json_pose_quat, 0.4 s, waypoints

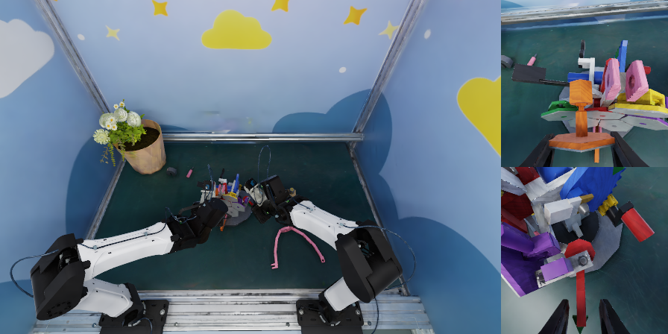R 324 -81 108, 44 42 -79, 68 -73 -1, 27. L 303 73 168, 83 -6 -56, -8 -100 -1, 53. Camera -122 -54 889, 63 0 -77, 0 -100 0
{"right": {"position": [0.324, -0.081, 0.108], "rotation": [0.122, -0.881, -0.346, -0.300], "gripper": 0.027}, "left": {"position": [0.303, 0.073, 0.168], "rotation": [0.012, 0.882, -0.037, 0.470], "gripper": 0.053}}

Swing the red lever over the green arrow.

{"right": {"position": [0.325, -0.077, 0.109], "rotation": [0.124, -0.877, -0.353, -0.302], "gripper": 0.026}, "left": {"position": [0.305, 0.072, 0.168], "rotation": [0.019, 0.882, -0.037, 0.470], "gripper": 0.012}}
